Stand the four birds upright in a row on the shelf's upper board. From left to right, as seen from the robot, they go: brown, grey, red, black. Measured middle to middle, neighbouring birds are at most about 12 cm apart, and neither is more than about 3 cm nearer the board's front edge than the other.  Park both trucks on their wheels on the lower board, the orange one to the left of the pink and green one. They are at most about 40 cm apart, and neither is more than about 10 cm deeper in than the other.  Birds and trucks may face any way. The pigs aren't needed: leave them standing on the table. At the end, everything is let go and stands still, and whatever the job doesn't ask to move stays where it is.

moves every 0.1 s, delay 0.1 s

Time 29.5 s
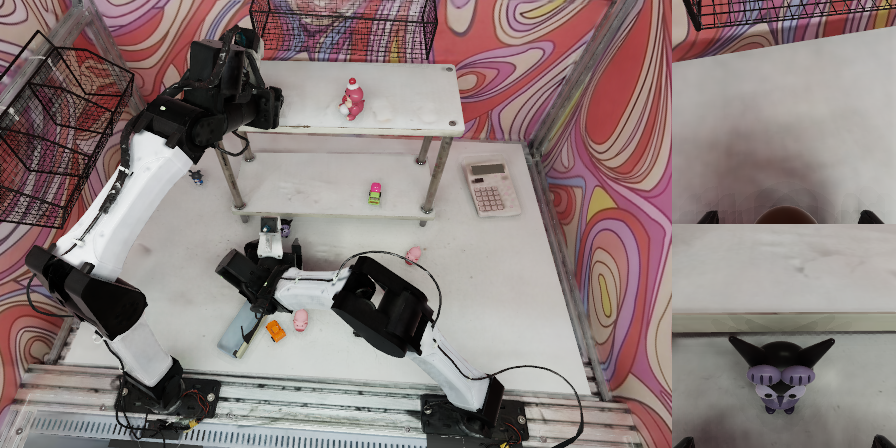C557 R468701368508540591600497493074 L473622396517550585598502479059

hold
hold
hold
hold
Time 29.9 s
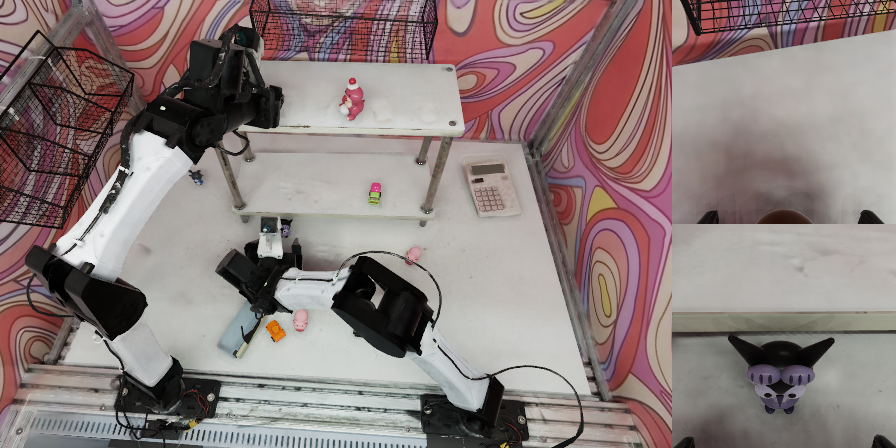C557 R469701367508540591600497493074 L473621396517550585598502479059

hold
R499498501
R499497501
R499498501
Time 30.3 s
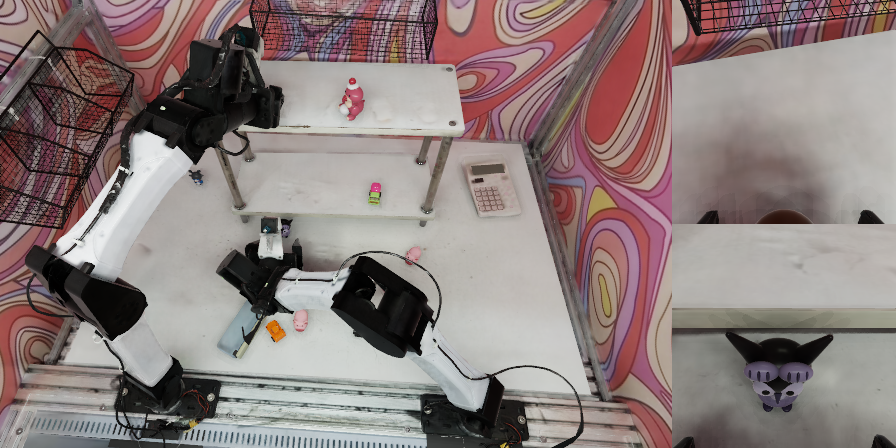C557 R469701367508540591600496493074 L473621396517550585598502479059

R497497510 L495490484
R496497520500498501500 L489480469502499499500
R495503531 L481476452503498498500
R496510542 L474477442503496498500
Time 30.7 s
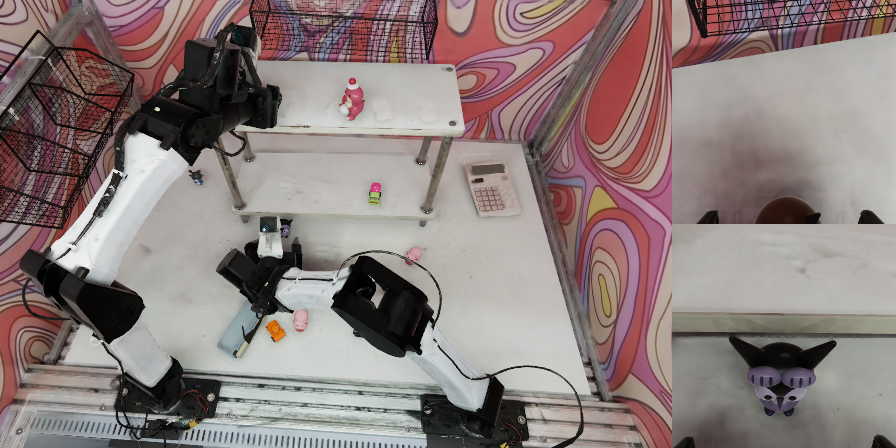C557 R469700370507540592600496494074 L470617391518547586598501479059

R497514539500500502500 L470495446502494499500
R497514529 L469515458500492499500
R494508516 L469536474498492500507
R492501508499498502500 L470540485499492500507
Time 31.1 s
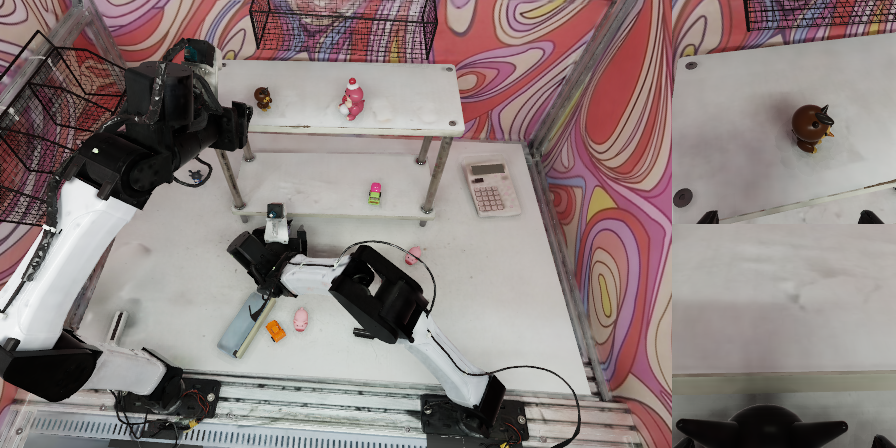C557 R471705380509540591600495492074 L461615373515543589599500483062

R492499506500499503485 L466546495501492500508
R493500506499499502485 L460550500504492499505
R494502505499499502472 L457557508504493499507
R495503505499499502480 L459560515504496500505
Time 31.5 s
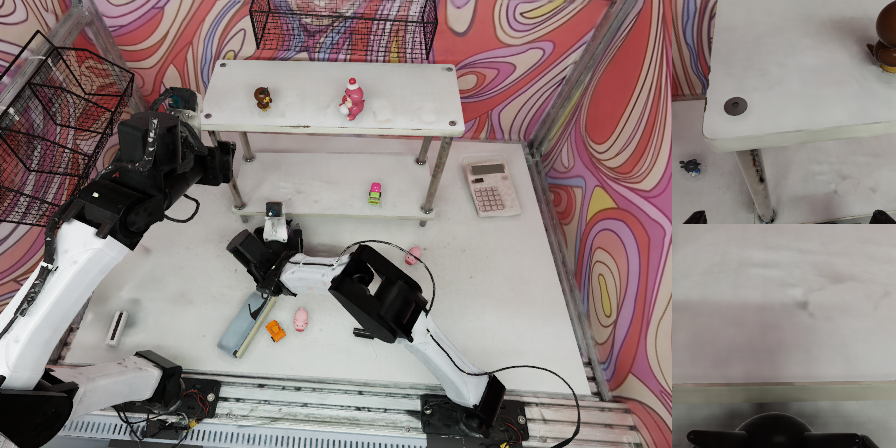C557 R469704380508539592600496493050 L447634372505545589600500494072

R498504504499500501460 L464557522504497500500
R500504503499500500460 L467554525504498500500
R501502502499500500460 L470548528505499500500
R502500500499501500460 L471548532505498500500
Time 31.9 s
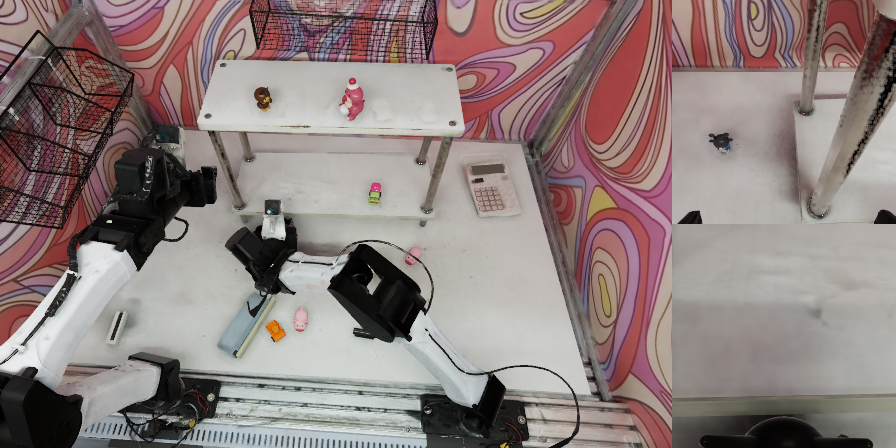C557 R468704381507539592600498493042 L433654378498545589600500502074

R502493490 L473550535504498500500
R503485480 L474550537503498501500
R507479474499500500490 L474551541503497501500
R512473470499499498490 L473553544502496501500
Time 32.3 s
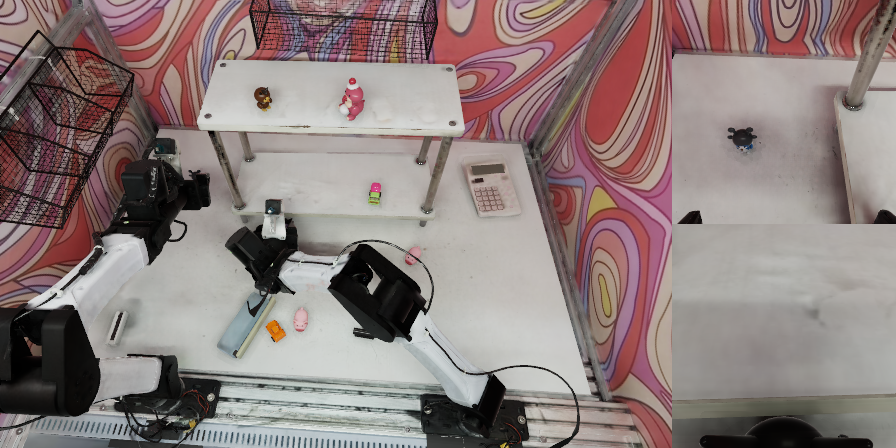C557 R469704380508540591600498493042 L424672390493546588600501507074

R510473475 L473558546500496500500
R505473485 L472560547499496500500
R502475493502501503490 L476548544500496500500
R502479494502501503490 L480536539501497500500
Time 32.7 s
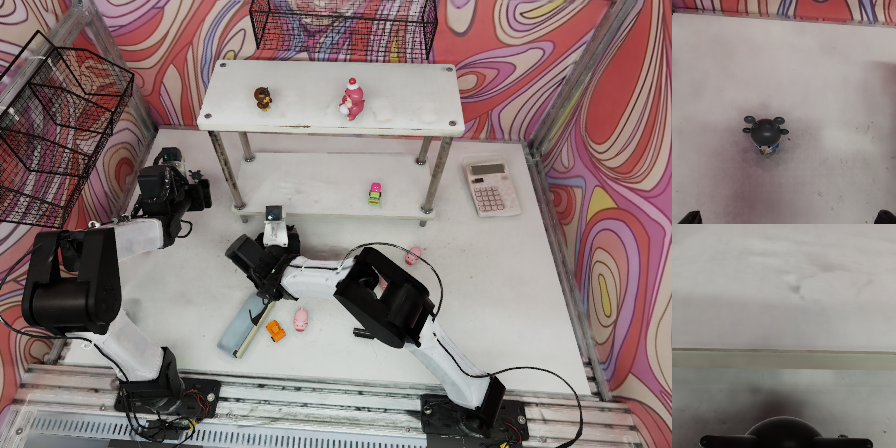C557 R471702375507543590600494495042 L415695403488553584599502513074

R502479494502501503490 L489516524
R501479495503501503490 L494505513
R499483497503500503490 L498500505
R500491498 L499502503
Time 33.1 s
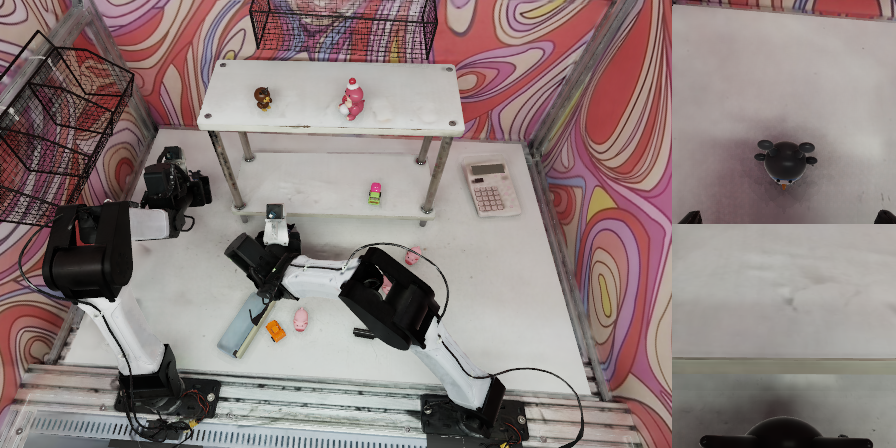C557 R471697374506541591600497495042 L413698409487551585599501514074

L499504501
R501502501 L499505501
R500501502 L499506500
R499501502 L499506500
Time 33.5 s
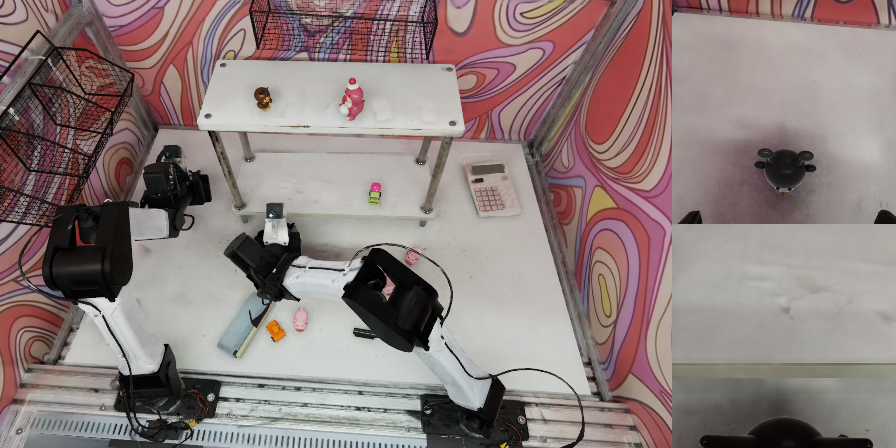C557 R471696373506541591600497494042 L413698410487550585599501514074

R499502501 L500504500
R500503501 L500502500
R500503501
R501503500
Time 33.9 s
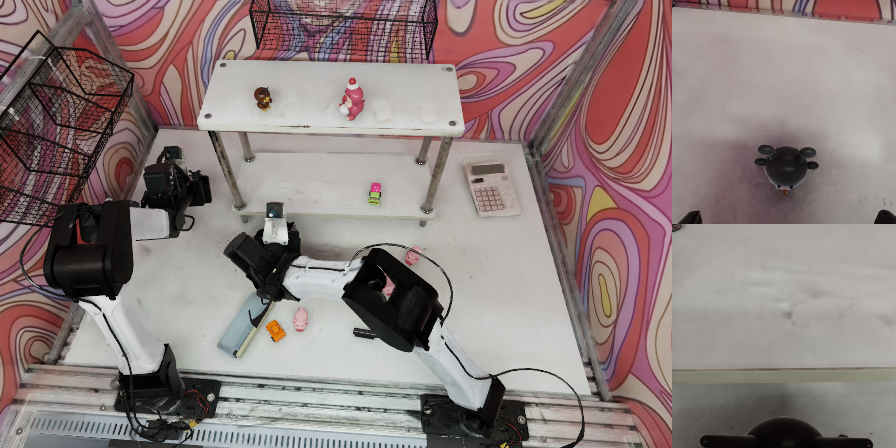C557 R471696373506540591600498494042 L413699410487551585599501514074

R501504500
R501504500
R500503500
R500503500
R510476495499499499490
R520450491499497500490
R533426487498495500490
R538406487498494502490
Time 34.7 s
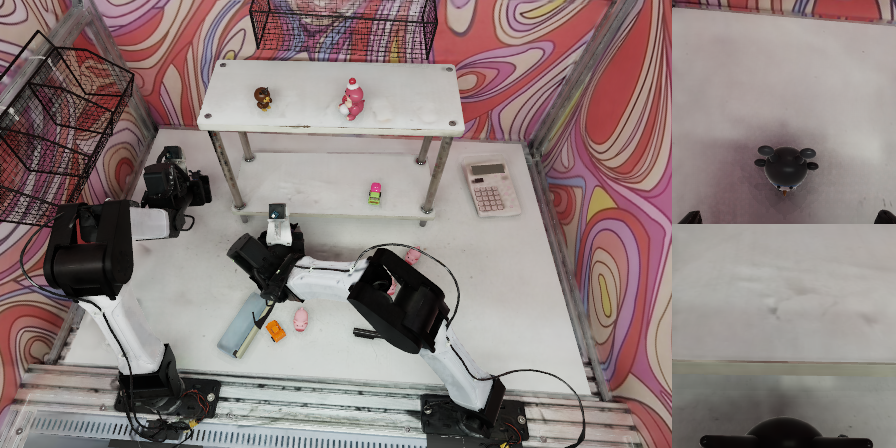C557 R476689370506541591600494496042 L413699410487551585599501514074

R542407490497494502490
R546422492495494498490
R547440491492493493490
R546449490490491491490
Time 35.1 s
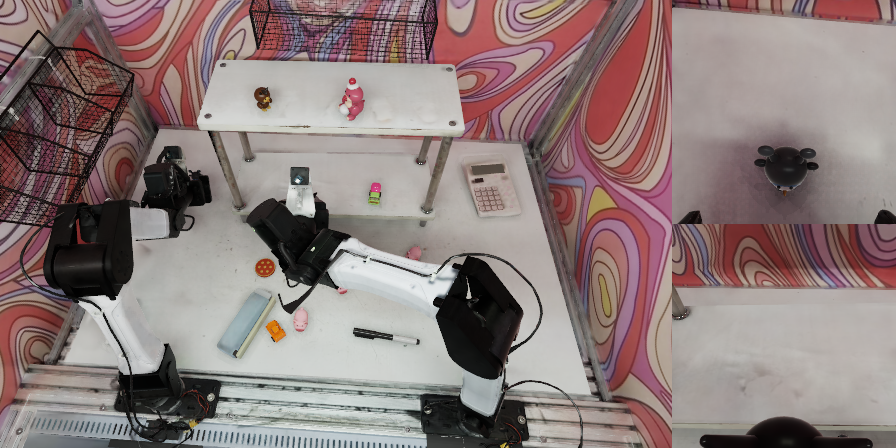C557 R490657368501539592600500499042 L413699410487551585599501514074

R544446492490490492490
R542436495492490495490
R540428499494490497490
R540429501494489498490
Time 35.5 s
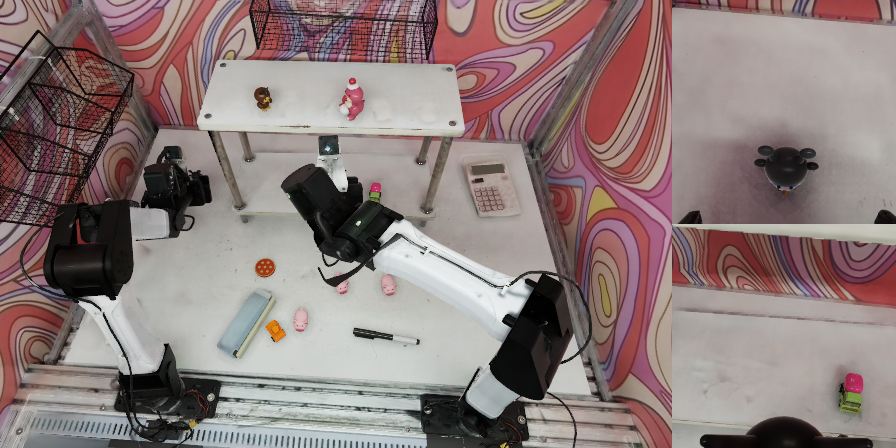C557 R504638368498544590600495504042 L413699410487551585599501514074

R541433509495488499490
R542436515496487499490
R541443527499487500490
R537450537502487502490
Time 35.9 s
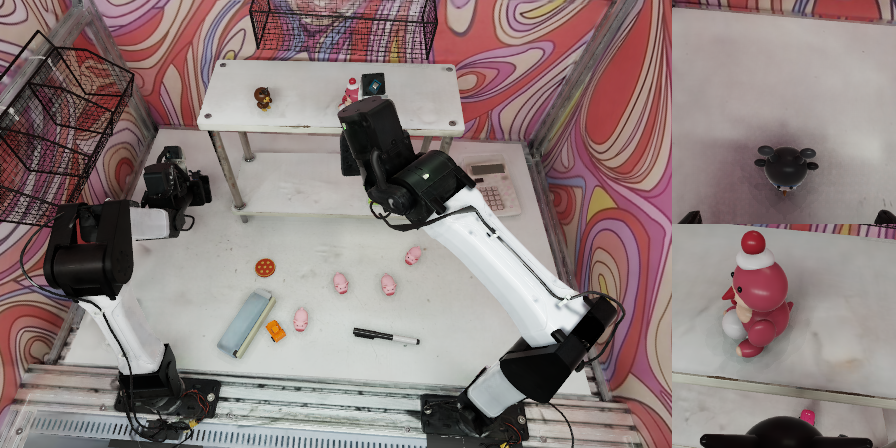C557 R521613374494542590600497508042 L413699410487551585599501514074

R525477546502489501490
R515498551501490500490
R501515543500491500490
R495516535503493502490
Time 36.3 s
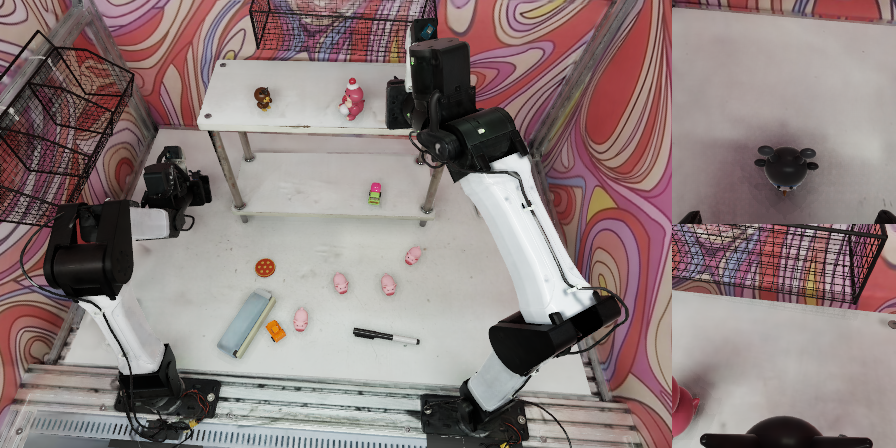C557 R533610389493542590599496510042 L413699410487551585599501514074

R491511520504494504490
R491509511504495504490
R494502506504496504490
R496499502503496504490
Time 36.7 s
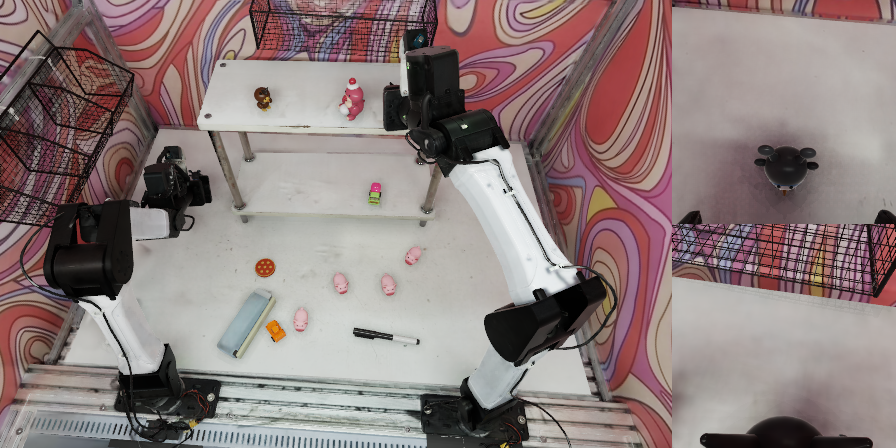C557 R532617394491541591599496512042 L413699410487551585599501514074

R498500499501496503490
R498501498499497502490
R499501497499497502514
R499501497499497502505
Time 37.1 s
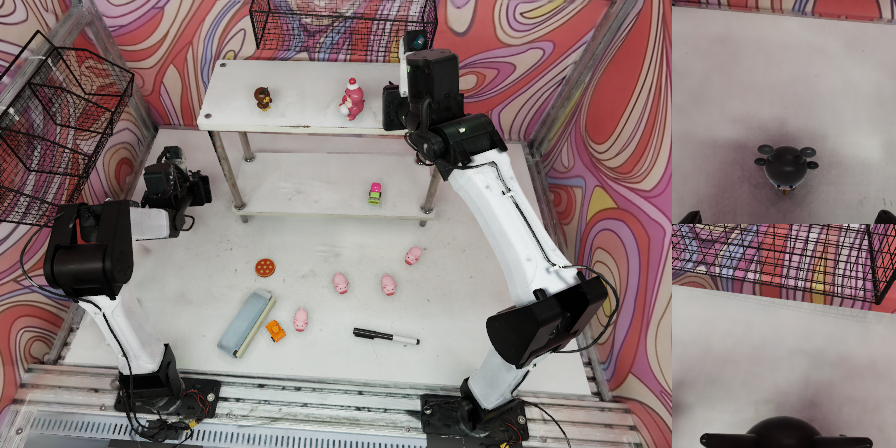C557 R532617395490540591599496512042 L413699410487551585599501514074

R498501497499497502526
R498498497499497502518
R498495497500497502512
R499495497500497502500
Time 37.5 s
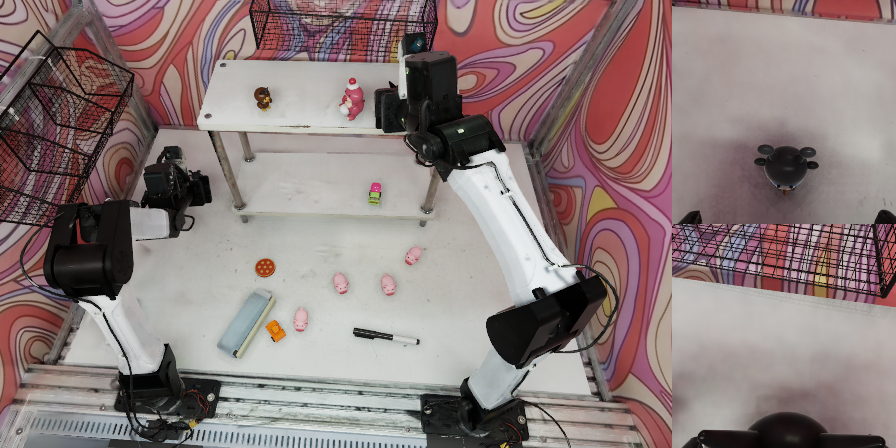C557 R532618395489541591599497514067 L413699410487551585599501514074

R500495497
R500495497
R500495497
R501495498
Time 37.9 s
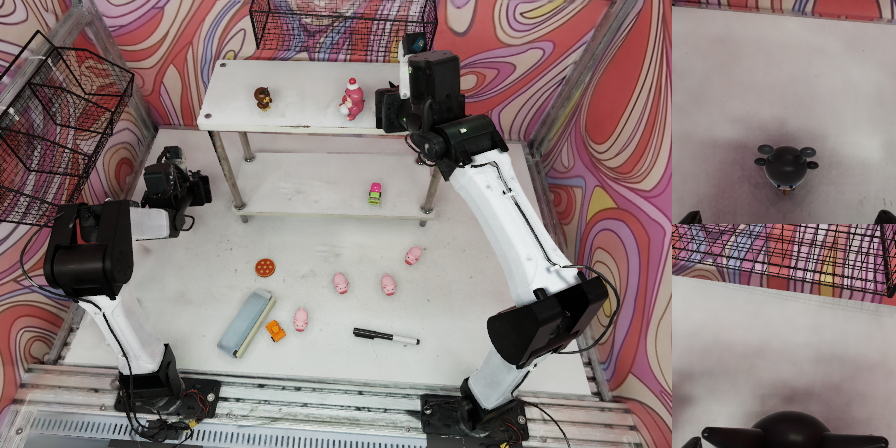C557 R532618394487541590599498516067 L413699410487551585599501514074

R501497499
R500498500
hold
hold
R500498500
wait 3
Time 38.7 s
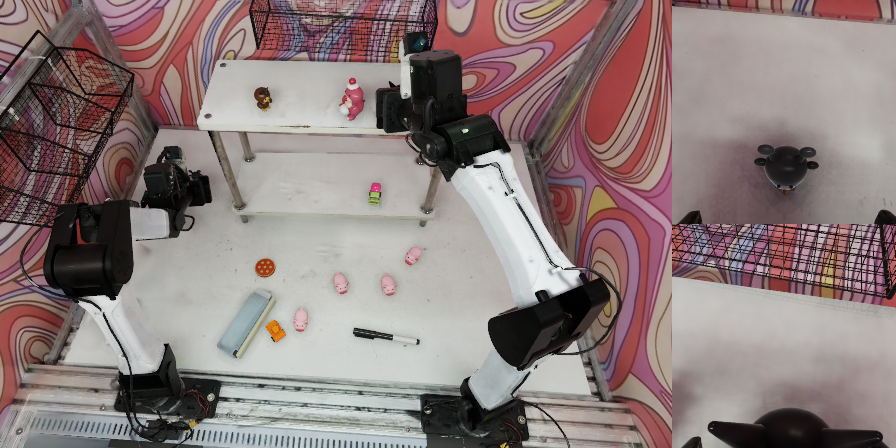C557 R532617394486541590599498516067 L413699410487551585599501514074

hold
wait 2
R504492485 L499499505504500501500
R508484470501500500500 L499498511508500501500
R505482453501496501500 L498503517510500501500
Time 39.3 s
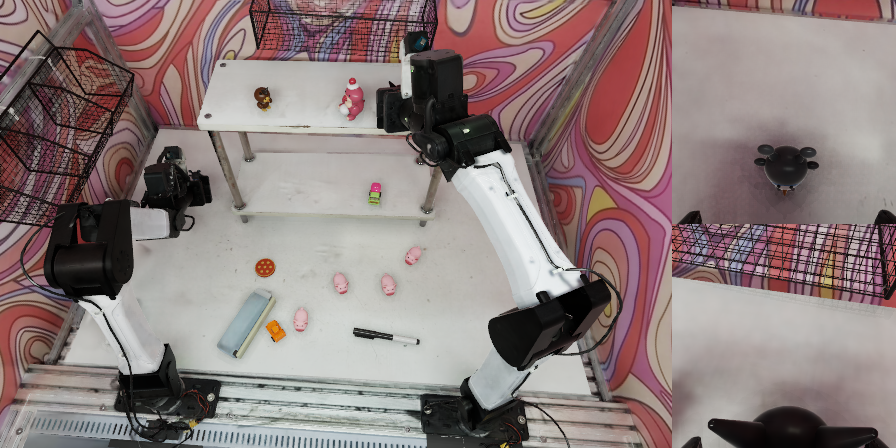C557 R533615392487540591599498515067 L413700410487550585599501514074

R499486443500492501500 L498506520510500501500
R481511440496482499500 L498508525509500501500
R466535442492473496500 L497509529507500501500
R454563447488465493500 L498506526506500500500
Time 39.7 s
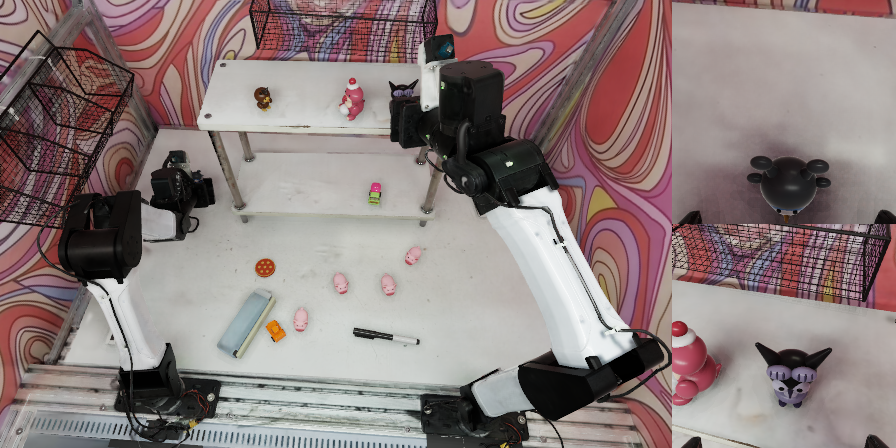C557 R532608371476536590597499526067 L412707416487547587599501514074

R447573450488460491500 L499503520505500500500
R444577453489458491500 L500498511504500500500
R443573454491456492500 L500495507504500500500
R445569455493456493500 L501494504503500500482
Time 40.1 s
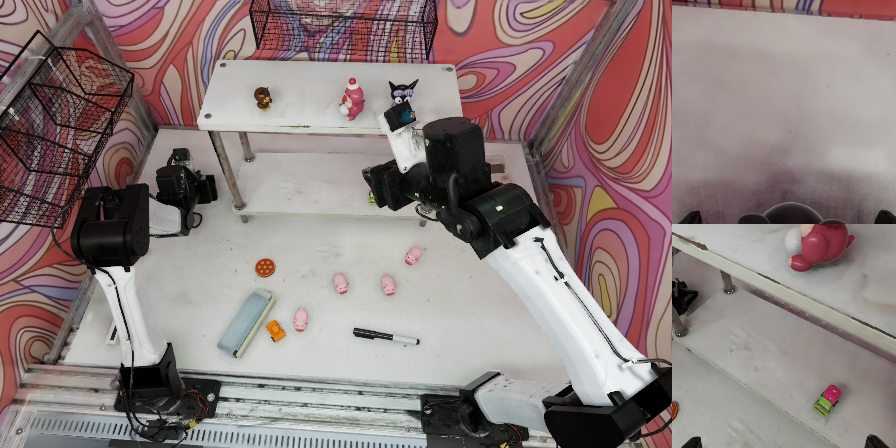C557 R520631357450552569580497560067 L412709421487546588599501514074

R447567454495456493500 L501495504503500500482
R449566453496456493500 L501496503503500500469
R450566452497456493500 L501496503503500500479
R451569454498456493500 L501498502502500500460
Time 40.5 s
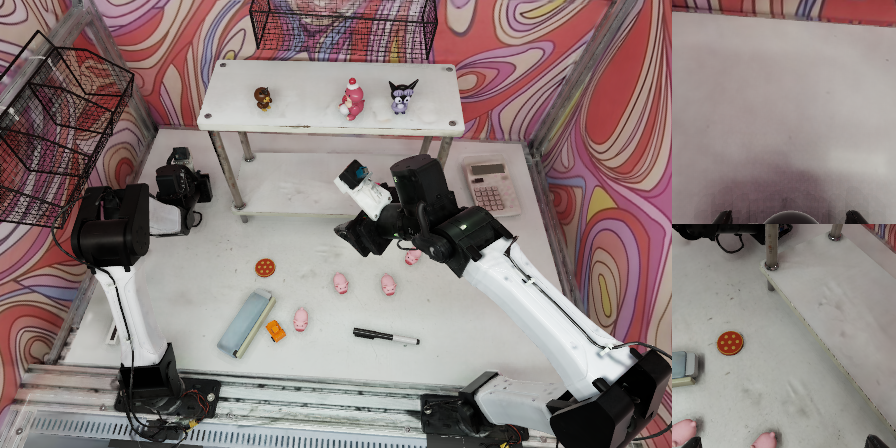C557 R508648346434560545554496584067 L412709421487545588599501514042

R452576454497456491500 L501499502501500500463
R454578453498456490500 L501498501501500500474
R456577452498456491500 L501497500500500500474
R459576451499458491500 L501484499501500500474
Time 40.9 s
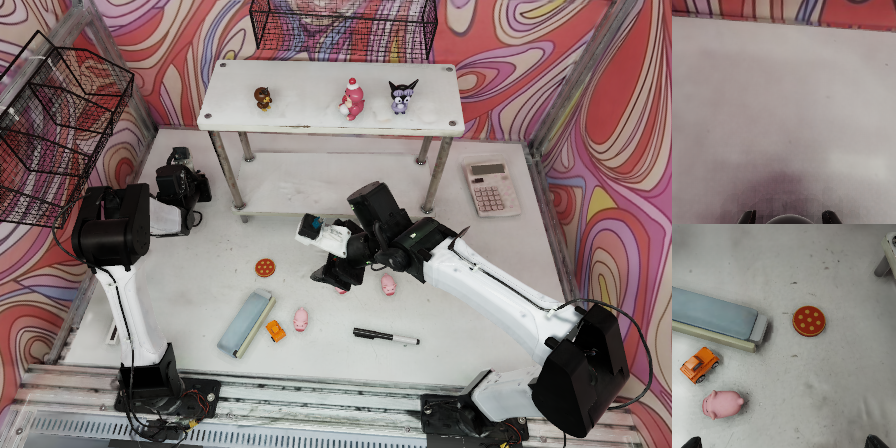C557 R493671333429570511509494599067 L412709421487544589599501514027

R462575452499459491500 L502471498
R469566457498466492500 L505464491501501500490
R475554464496473493500 L507457484502502500490
R483530478497483497500 L506465485
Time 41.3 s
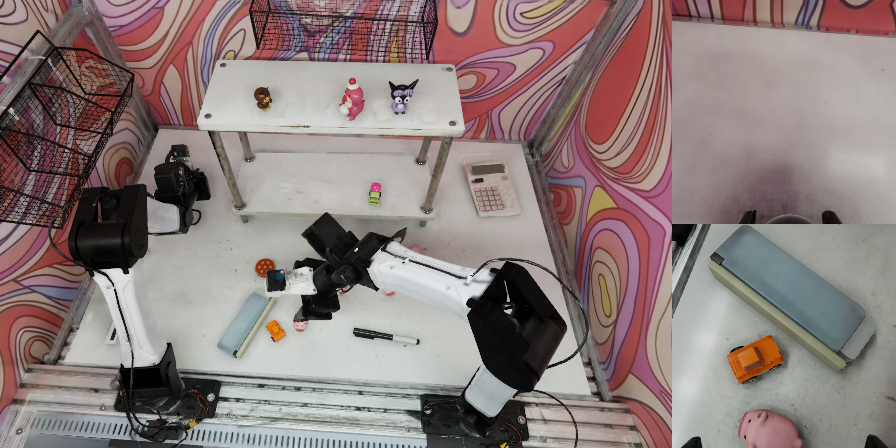C557 R482692322439578486474497597067 L412702421487543590599501514027

R490513486497490500500 L504483487
R497507489497494501500 L504498491497501499490
R499508490496496500500 L504504491496501499490
R499508490495496500500 L504502491497501499490
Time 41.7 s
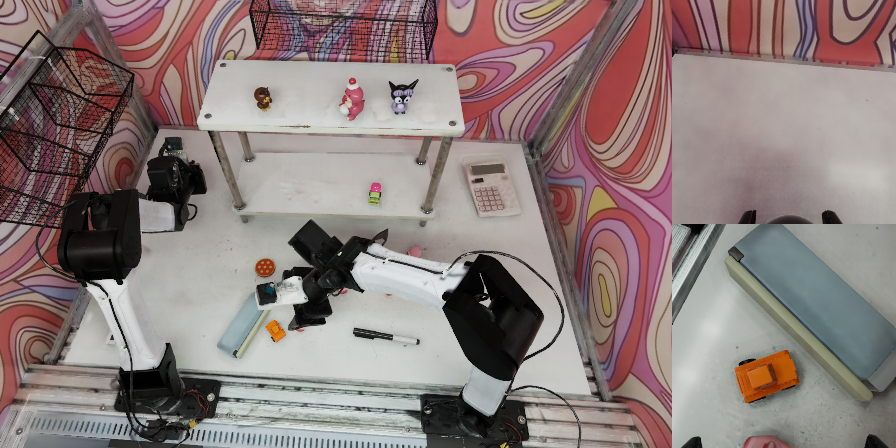C557 R480693322439578484468494595067 L412697420487541590599501514027

R500508489495497499500 L504501492
R500508490495497499500 L503498493
R501508492496498498500 L503493497
R502507495497499498500 L502492500
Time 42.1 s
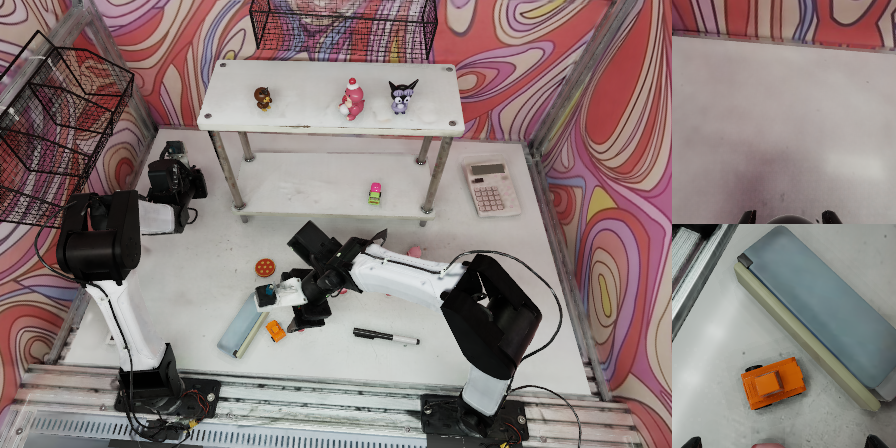C557 R479694320439577480466497594067 L412699417487544589599501514027

R502505497 L501496500
R503502498
R502502498
R502502499
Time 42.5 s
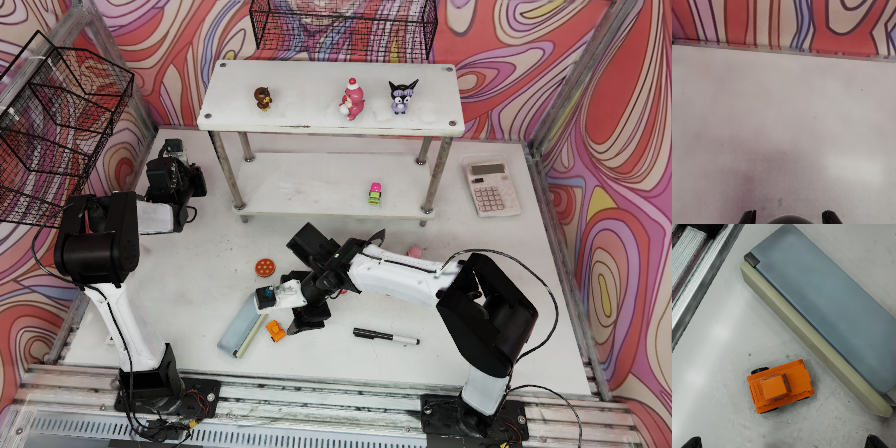C557 R479695320440577479465498594067 L413697417488543590599501513027

R502502499
R502501500
hold
hold
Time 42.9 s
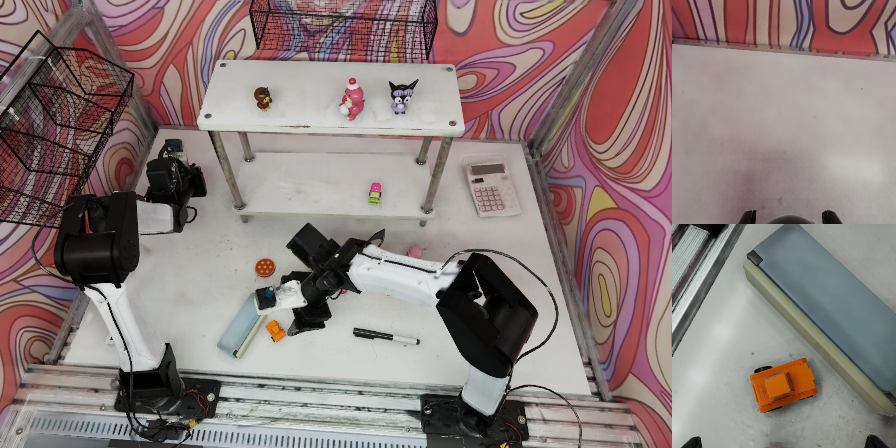C557 R479695319440577479465499594067 L413697417488543590599501513027

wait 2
L507477485502502501490
L514453469505504501490
L522437451506506501490
L525428445507507501490
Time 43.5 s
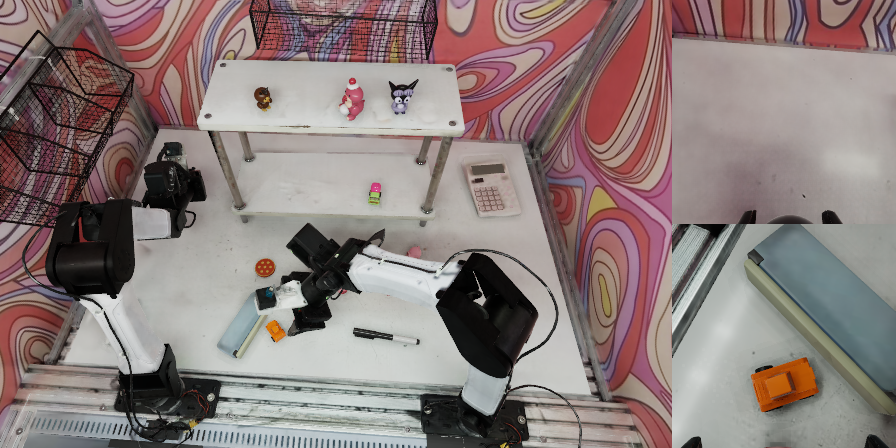C557 R479695319440577479465499594067 L416688408490541591599500511027

L527443443502507501490
L529462443496507500490
L529476449492506500490
L528483454489505501490
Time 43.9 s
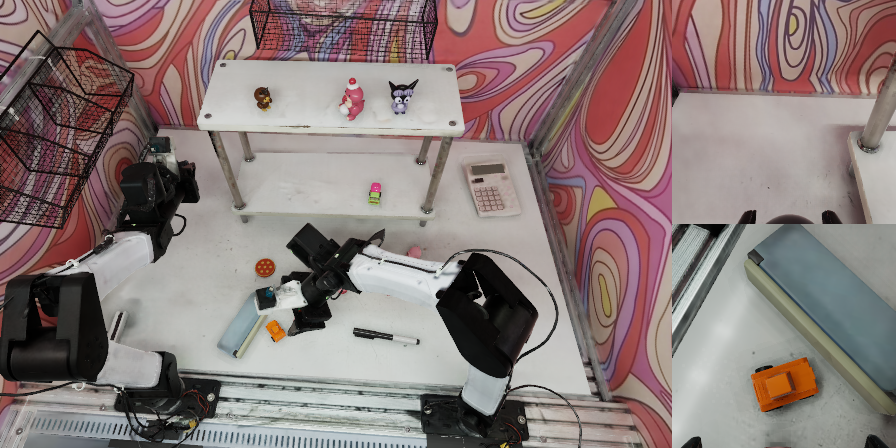C557 R479695319440577479465499594067 L423667392497532595600499504027

L527485461488503501490
L526484465488502501490
L526475472489500502490
L526465477491499502490
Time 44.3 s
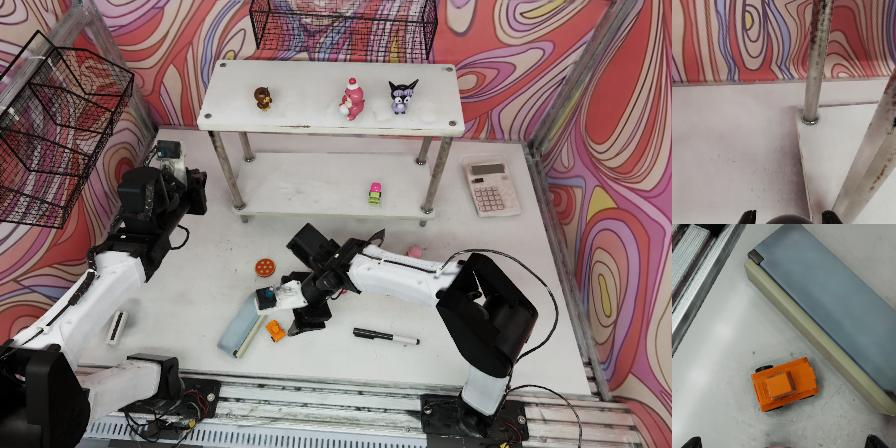C557 R479695319440577479465499594067 L436657378506538592600500494027

L530457481492498502490
L531455483492498502490
L537452488492498502490
L541452495492498503490
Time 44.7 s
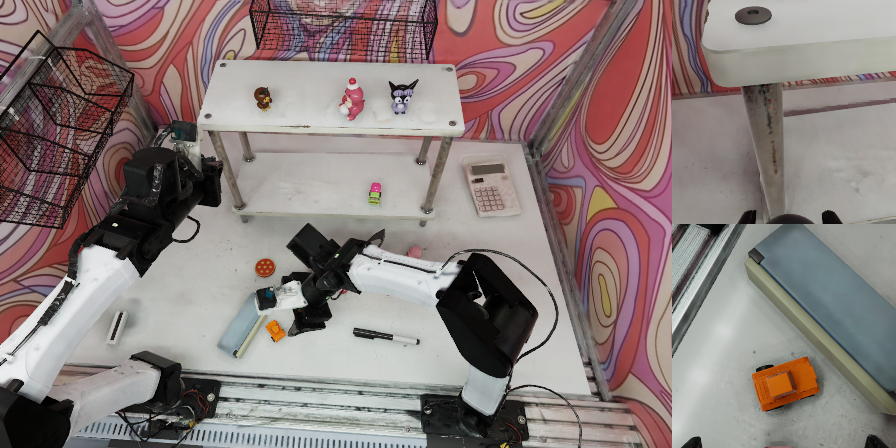C557 R479695319440577479465499594067 L451637372512539591599501487027

L545458505491498503490
L546462511491498504490
L543468520493498504490
L543473525494499504490
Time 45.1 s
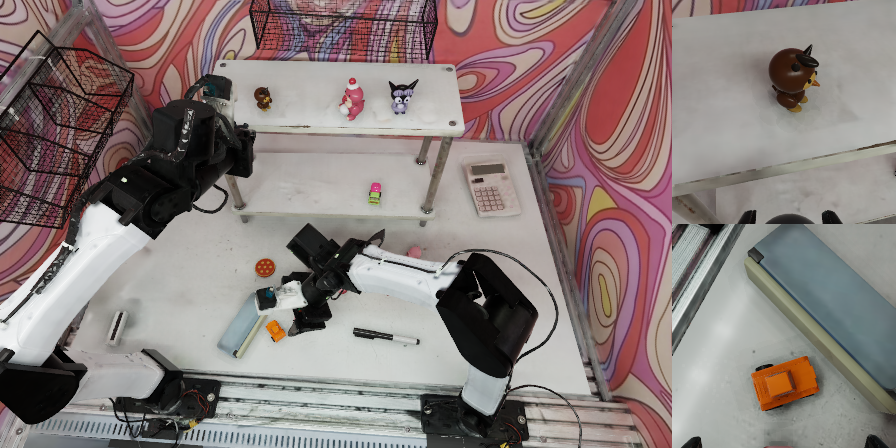C557 R479695319441578479465499594067 L471619374517542589598500481027

L540482532496499503490
L540487537497499503490
L537496540498499502490
L534502542500499501490
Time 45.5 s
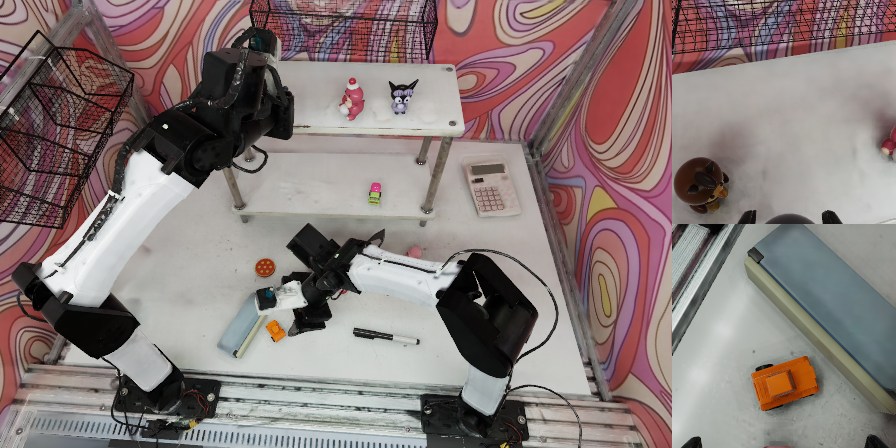C557 R479695319441578479465499594067 L487610385520542589598500478027

L524514534500498500490
L516521527
L508520516
L505518512
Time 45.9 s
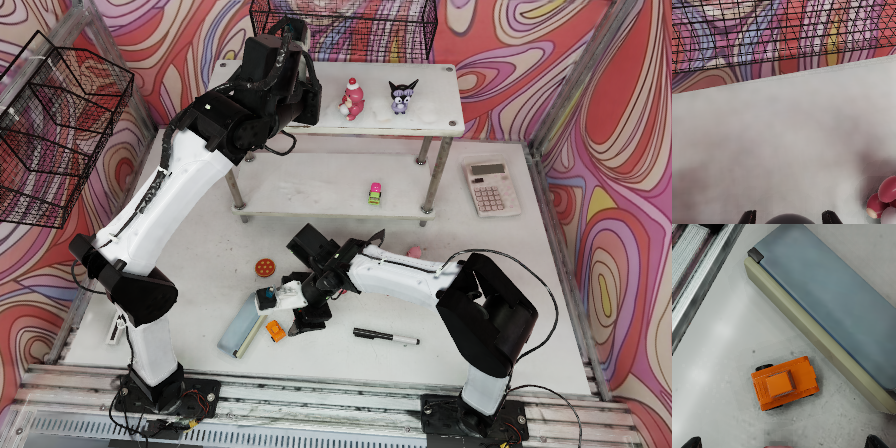C557 R479695319441578479465499594067 L494615393520543588598501478027

L502517509500498500490
L500508505
L498496503503498498490
L497497502
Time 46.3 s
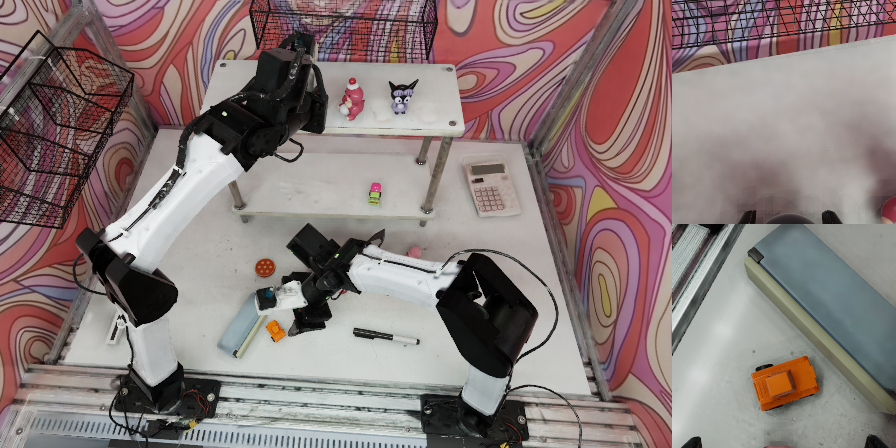C557 R479695319441578479465499594067 L495622395519545588598502478027

L496497501501498500514
L496497500501498500505
L496497500501498500530
L496498500501498500522
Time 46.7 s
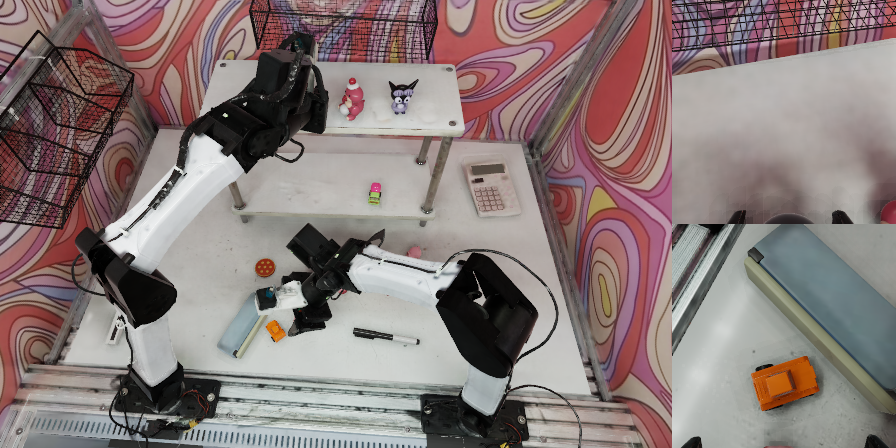C557 R479695319441578479465499594067 L495622395519544588598502478043

L496497500501498500514
L496496500
L496494500
L497495500
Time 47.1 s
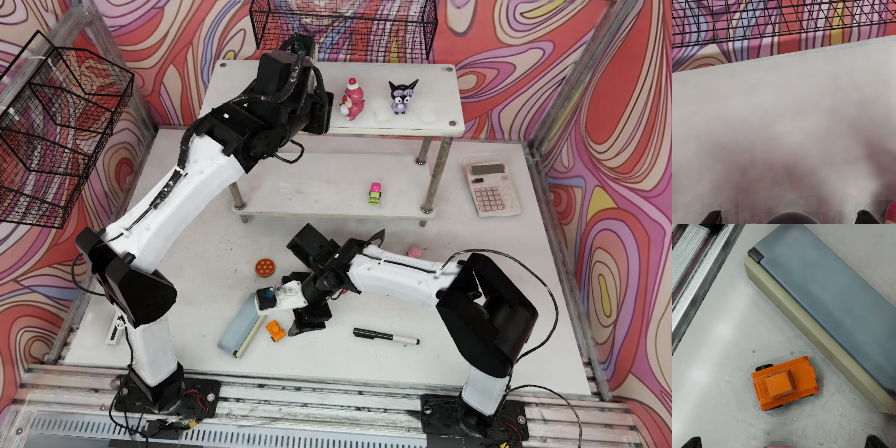C557 R479695319441578479465499594067 L495622395518544588598502479057

L498496500
L499497500
hold
hold
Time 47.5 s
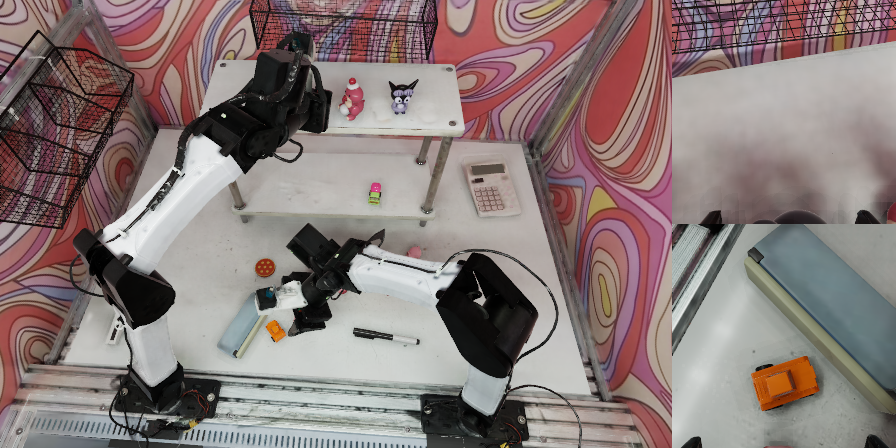C557 R479695319441578479465499594067 L494621395517543588598502480057

hold
R490511497501498501494 L495490487501500499500
R481523494502496501494 L489481473502499498500
R477533491502496500500 L482476458502499498500
R478540490 L477474449502500497500
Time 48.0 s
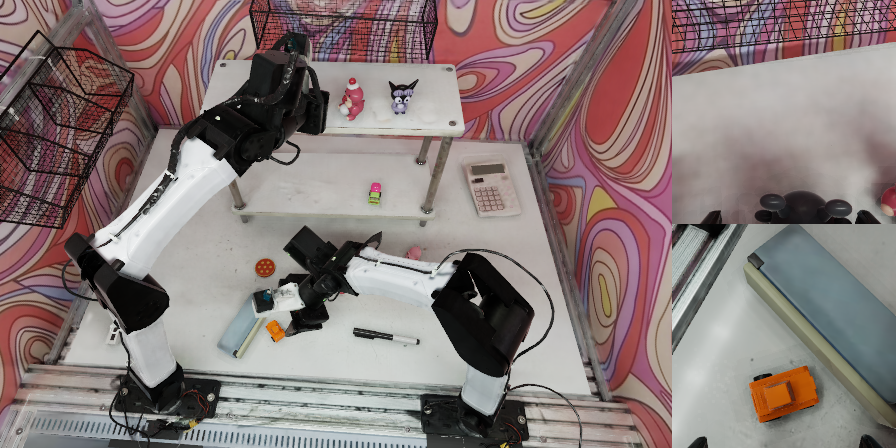C557 R476699318441578478462498592062 L492617389518541589598500480057

R485532494500500499500 L467491451
R489522498 L460510456498500500500
R492512501500501501500 L453531462496500503500
R494508500 L449539467496501503500
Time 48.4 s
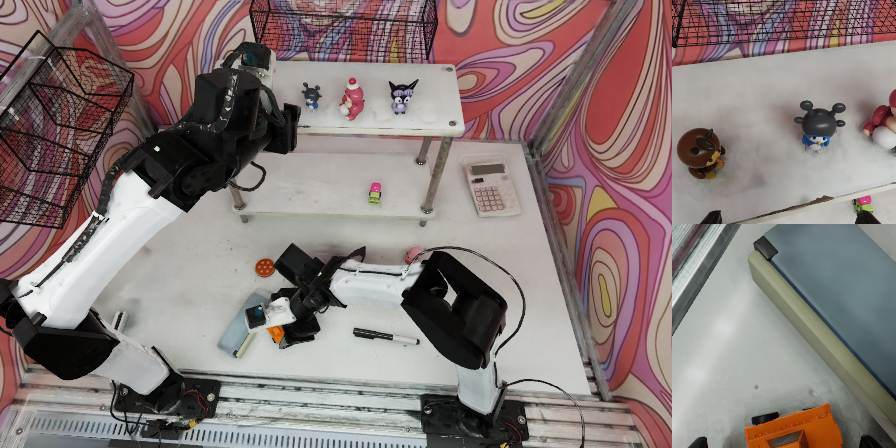C557 R473707316442578477461498592062 L479614372519539590598498480057

R496507500 L446544471496502503500
R497507499 L448543471496503503500
R497508499499500499487 L452543472496505503500
R497508498499500498487 L454545472496507503500
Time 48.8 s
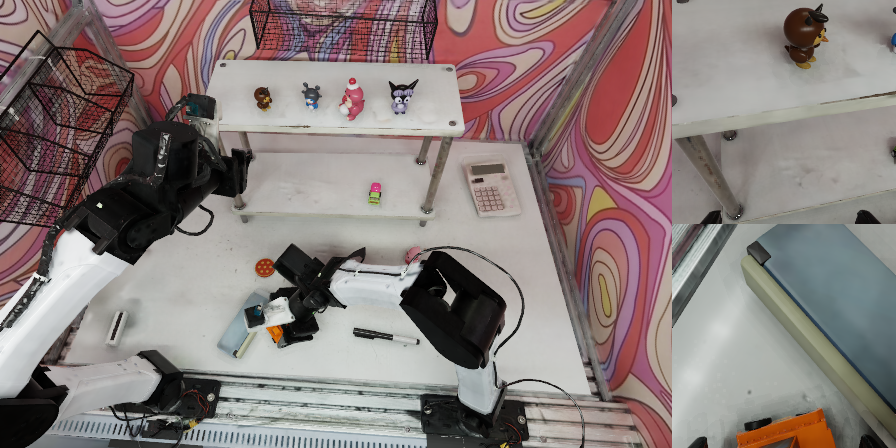C557 R473707316442578478461497592059 L459626363515543589599499483057

R498507498499500499460 L455548474495508504500
R498502500499500500460 L457549474494509504500
R498499500500500500460 L463545478494509503500
R499498500500500499460 L467544481493509503500
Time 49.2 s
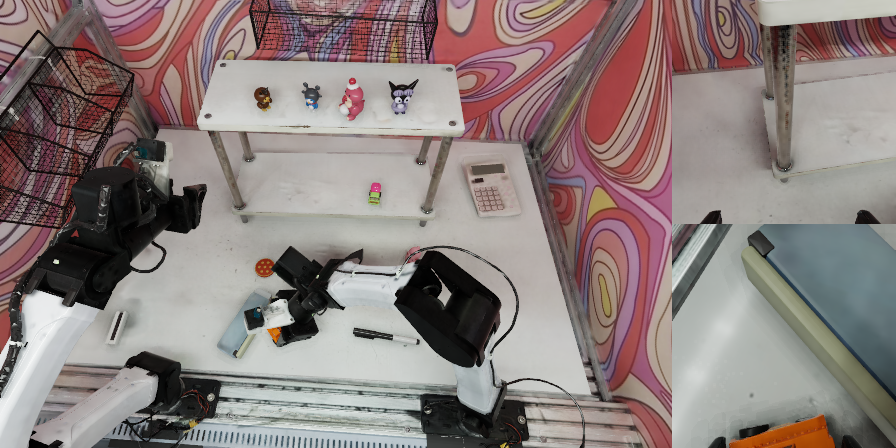C557 R473709315443579477461499592047 L435640353510545588599501488057

R500487501499502499460 L474539486492507502500
R500476502499503499490 L478534490492504501500
R500467509500508501490 L493524495493506500500
R500459516501512503490 L502518497494507499500
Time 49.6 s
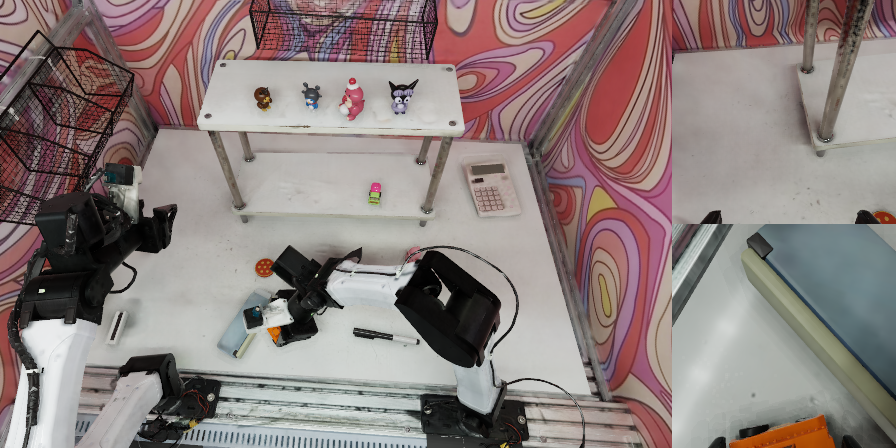C557 R472707315444579477463502593047 L424647350506548587600502492057

R500462515502510504490 L508512498495507499500
R499469512502507504490 L508512499495506499500
R500479510501504503490 L506512499495505499500
R502484509501503502490 L505512499495504499500
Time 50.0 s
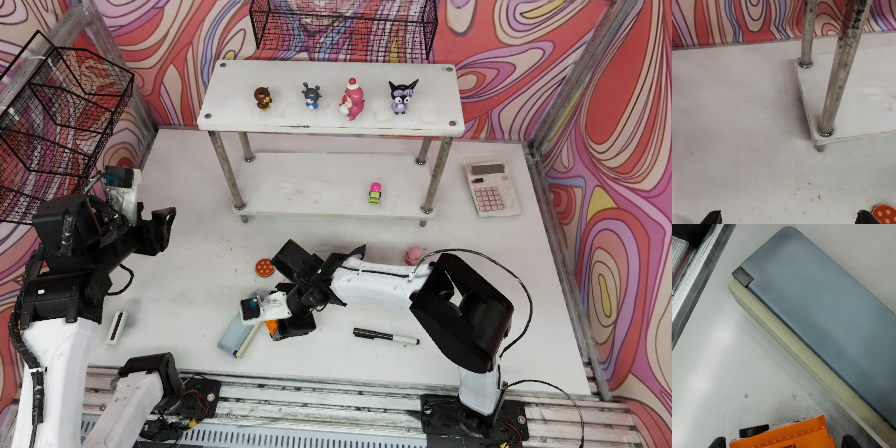C557 R472702317441578480469501595047 L425648350509548587599502488057

R502484508502502502490 L504511499496503499500
R501484508502502502490 L502510500496502499500
R500484507502502503490 L500506500
R498486505502501503490
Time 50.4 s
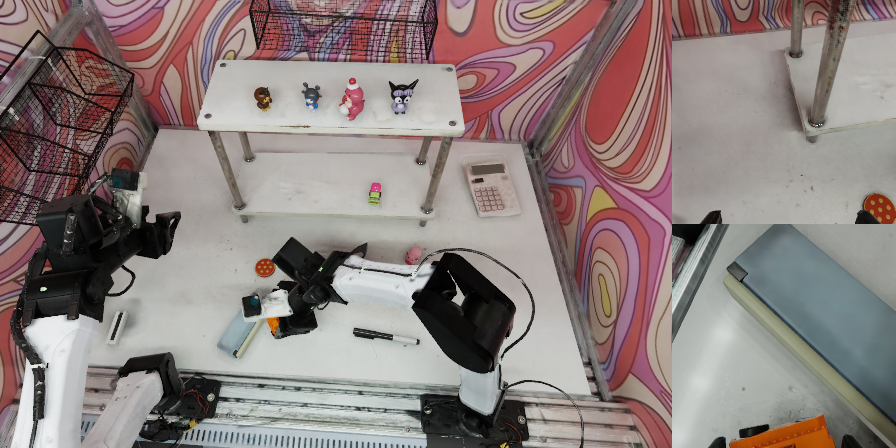C557 R473700318441578482471500596047 L426650349513552585599501485057

R499493502
L500498500
R501502499 L500498500
R501503499 L500498500
